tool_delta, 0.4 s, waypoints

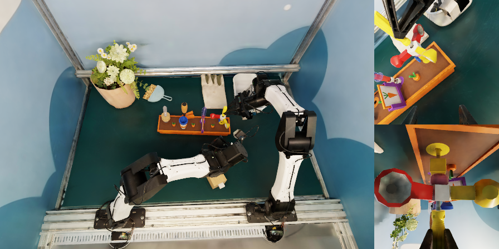R 187 791 519, -83 56 -3, 4 1 -100, 15. L 164 814 380, 23 55 80, 74 43 -51, 42. Camera 935, 1 87 49, 100 -1 0

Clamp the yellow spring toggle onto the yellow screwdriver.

R505499504500500500485 L500500500499500501501
